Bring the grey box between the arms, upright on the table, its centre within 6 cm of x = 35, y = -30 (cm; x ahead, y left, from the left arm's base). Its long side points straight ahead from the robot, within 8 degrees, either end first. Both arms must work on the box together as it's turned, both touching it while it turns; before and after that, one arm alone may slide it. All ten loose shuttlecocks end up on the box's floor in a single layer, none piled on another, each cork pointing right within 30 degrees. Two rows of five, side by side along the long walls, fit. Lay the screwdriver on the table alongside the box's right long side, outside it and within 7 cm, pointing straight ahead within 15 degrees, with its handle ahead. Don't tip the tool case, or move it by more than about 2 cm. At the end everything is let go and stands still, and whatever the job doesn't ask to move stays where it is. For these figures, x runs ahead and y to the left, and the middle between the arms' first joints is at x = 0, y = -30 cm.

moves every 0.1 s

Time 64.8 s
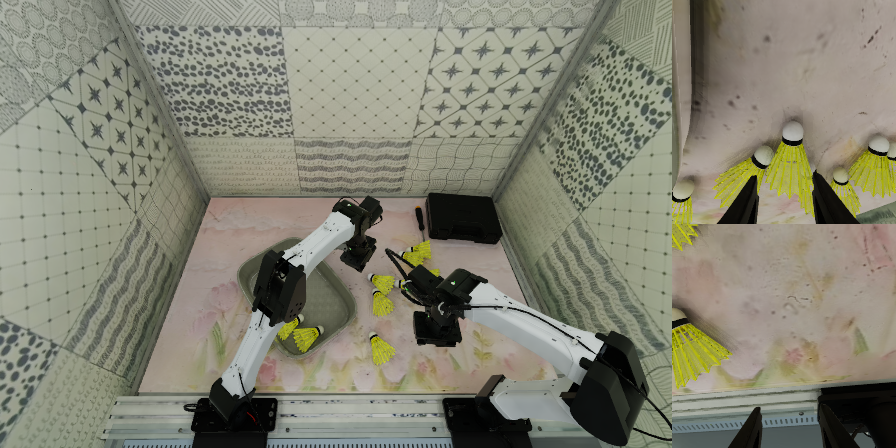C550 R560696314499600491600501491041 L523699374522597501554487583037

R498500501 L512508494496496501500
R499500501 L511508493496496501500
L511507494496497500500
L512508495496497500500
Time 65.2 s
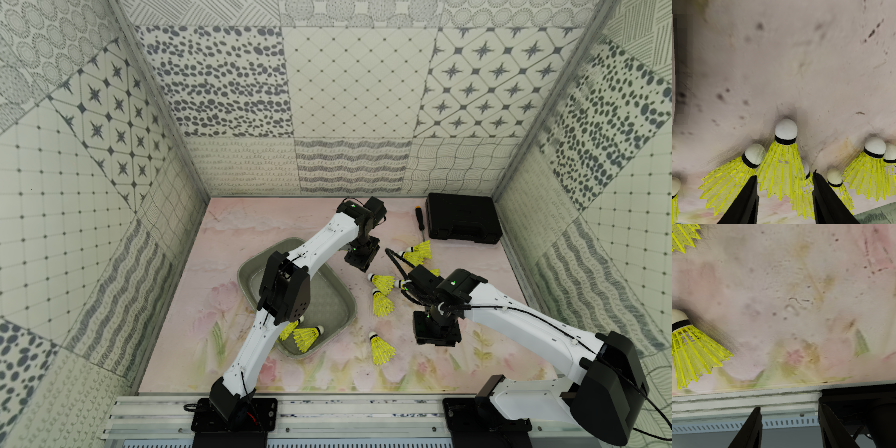C550 R560696315498600492600501491041 L526700374523597501550487585037

L509508494496498501500
L507507493496499501500
L505505491496499501500
L504504492497500501500
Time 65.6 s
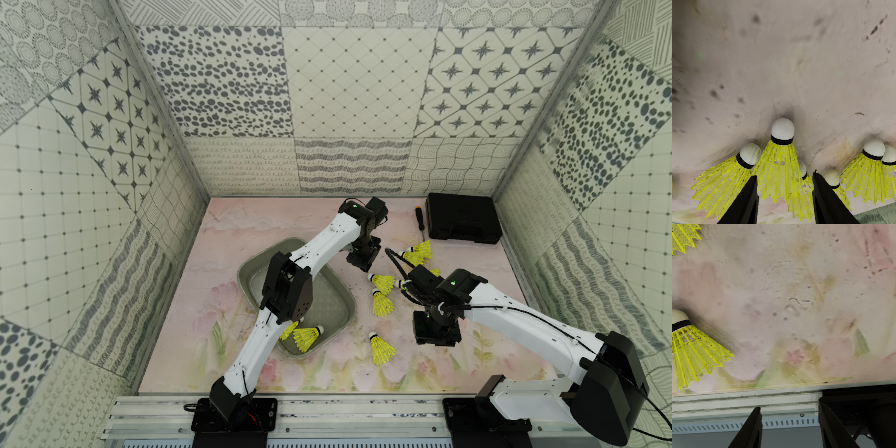C550 R560696315498600492600501491041 L527700375523597500549488586037

L504504492497500501500
L504504492497500501500
L503504493
L502504495
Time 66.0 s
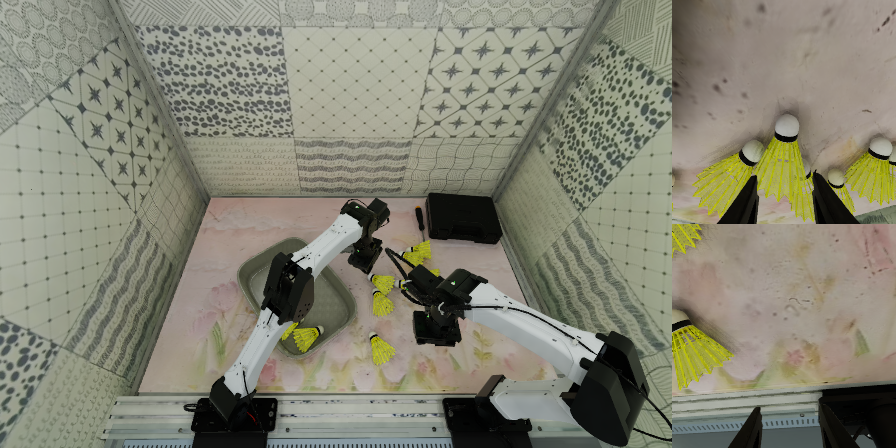C550 R560696315498600492600501491041 L528701373523597499549490586037

L500502498
hold
hold
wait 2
L503508503500506499500
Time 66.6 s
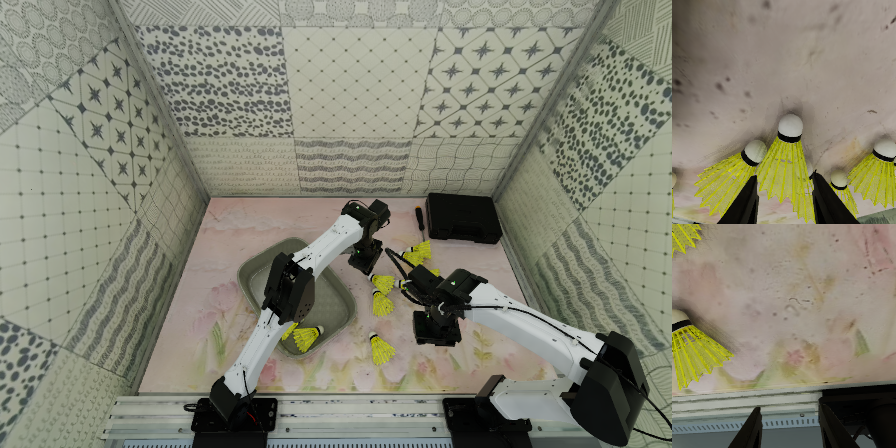C550 R560696315498600492600501491041 L528701373522597498549491587037

L505515505499512498500
L506525505499513498500
L504529503499511499500
L503526501500508499500
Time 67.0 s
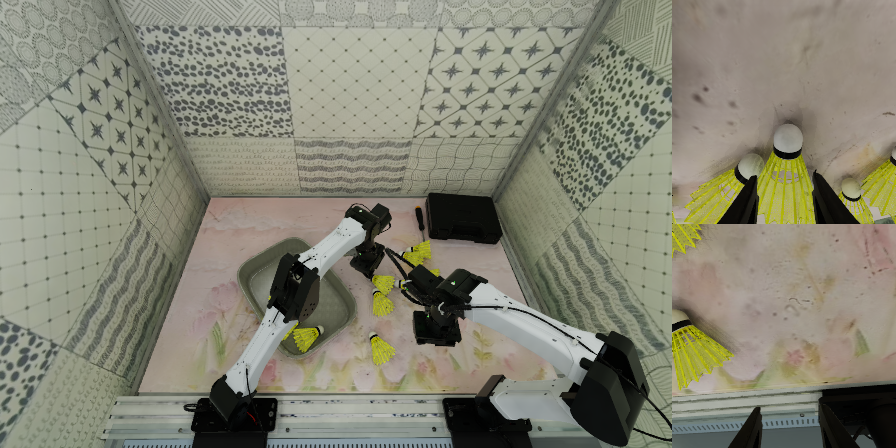C550 R560696315498600492600501491041 L530708373523597494557492582037

L504522503501506498500
L503517504501505498500
L503515505502504498500
L502514504501503499500
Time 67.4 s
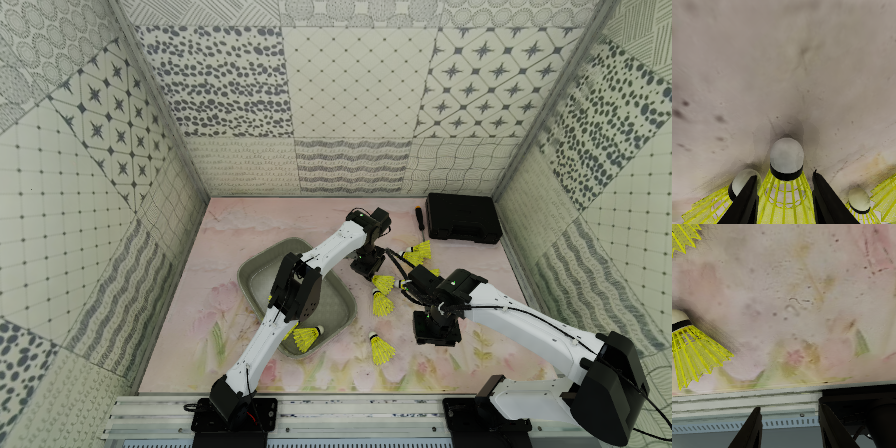C550 R560696315498600492600501491041 L531712373524597493559491580037

L501515503
L501513503
L500513503
L500514502
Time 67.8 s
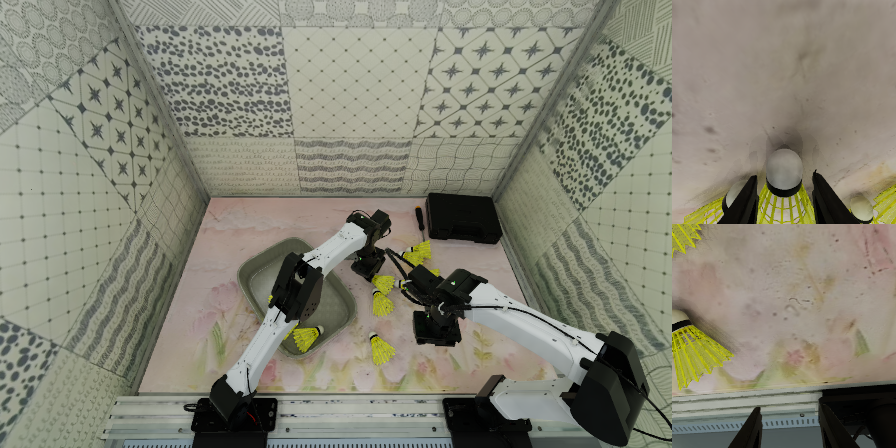C550 R560696315498600492600501491041 L532715374524597493559491580037

L499515502
L499512502501502500495
L499509502501502500495
L499507502
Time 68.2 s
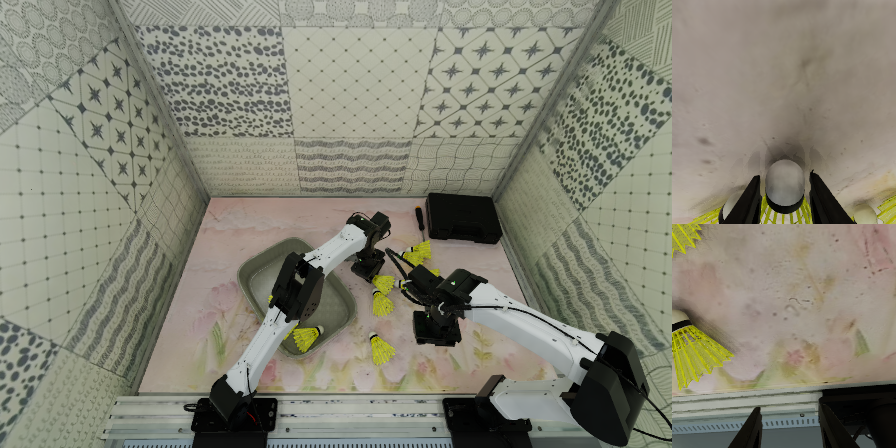C550 R560696315498600492600501491041 L532717374524597493559491580034

L498506502
L498506501
L498506501
L498504501500501500495
